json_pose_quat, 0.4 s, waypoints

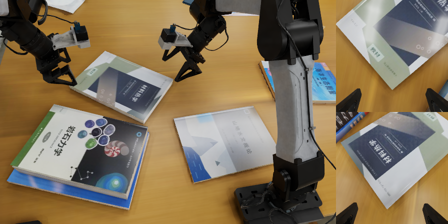R 415 -131 68, -14 62 -77, 98 22 0, 95. L 419 168 76, 11 -42 -90, -98 -21 -2, 95. Camera -112 28 567, 58 -18 -80, -18 -98 9
{"right": {"position": [0.415, -0.131, 0.068], "rotation": [0.265, -0.589, -0.734, -0.211], "gripper": 0.095}, "left": {"position": [0.419, 0.168, 0.076], "rotation": [0.134, 0.757, -0.613, 0.181], "gripper": 0.095}}

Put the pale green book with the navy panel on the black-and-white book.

{"right": {"position": [0.414, -0.133, 0.056], "rotation": [0.271, -0.589, -0.731, -0.215]}, "left": {"position": [0.416, 0.171, 0.062], "rotation": [0.132, 0.763, -0.610, 0.169]}}
